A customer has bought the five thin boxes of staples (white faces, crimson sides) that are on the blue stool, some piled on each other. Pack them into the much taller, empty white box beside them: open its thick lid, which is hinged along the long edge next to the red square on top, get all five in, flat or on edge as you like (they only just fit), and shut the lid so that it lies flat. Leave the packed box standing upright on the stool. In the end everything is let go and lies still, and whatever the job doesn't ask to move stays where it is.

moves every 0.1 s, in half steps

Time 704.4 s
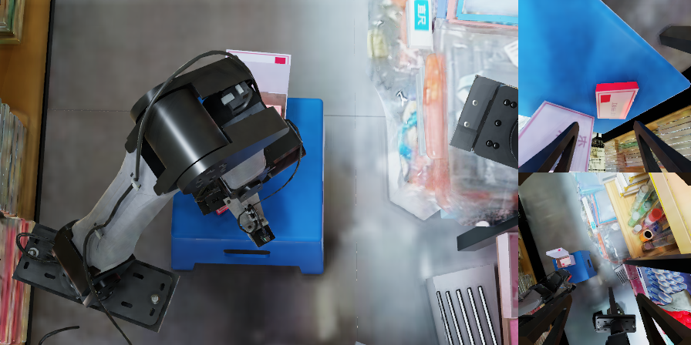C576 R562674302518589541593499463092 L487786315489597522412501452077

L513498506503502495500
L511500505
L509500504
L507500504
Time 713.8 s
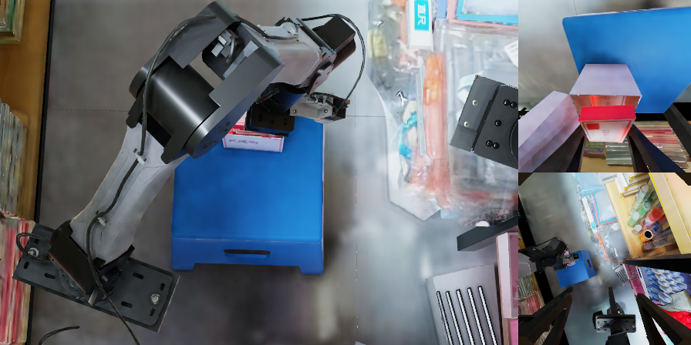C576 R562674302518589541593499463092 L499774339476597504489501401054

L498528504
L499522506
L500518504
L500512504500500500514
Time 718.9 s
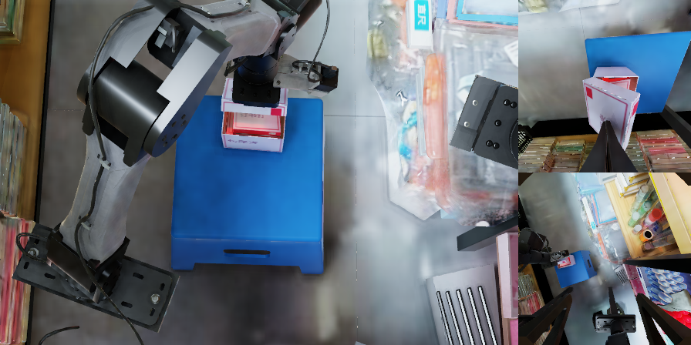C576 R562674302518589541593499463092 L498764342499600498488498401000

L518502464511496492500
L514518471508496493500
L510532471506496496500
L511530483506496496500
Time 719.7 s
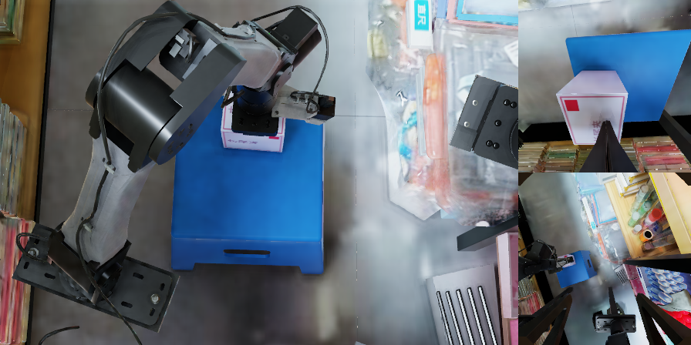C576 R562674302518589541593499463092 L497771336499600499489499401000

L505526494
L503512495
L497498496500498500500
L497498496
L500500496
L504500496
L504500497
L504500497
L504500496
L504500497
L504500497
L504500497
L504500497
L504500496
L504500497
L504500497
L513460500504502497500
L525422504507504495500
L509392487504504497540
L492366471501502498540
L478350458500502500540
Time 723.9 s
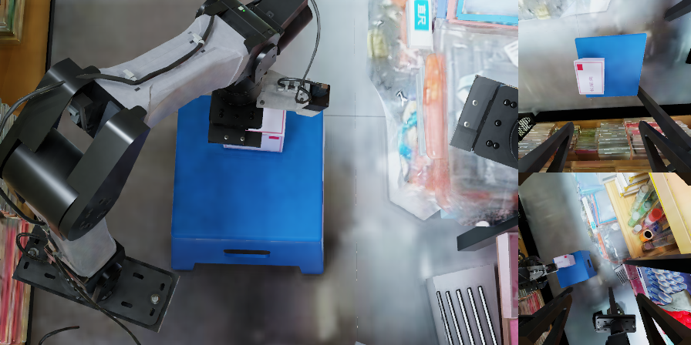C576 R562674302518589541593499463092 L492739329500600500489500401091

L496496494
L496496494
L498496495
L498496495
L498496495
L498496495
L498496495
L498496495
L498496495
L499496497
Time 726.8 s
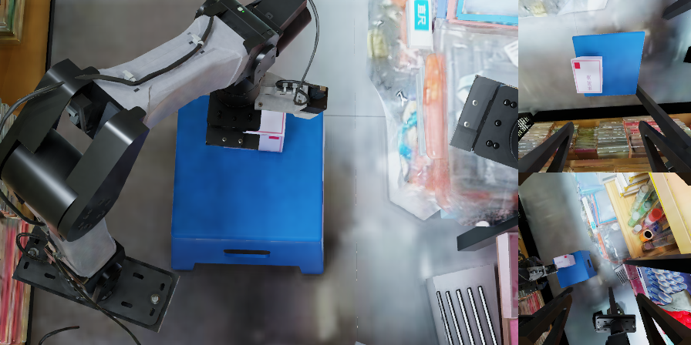C576 R562674302518589541593499463092 L491739328499600499489499401091

L502496501
hold
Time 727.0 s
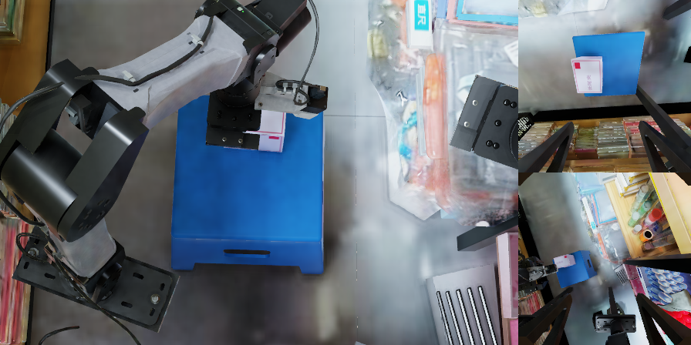C576 R562674302518589541593499463092 L491739328499600499489499401091

done
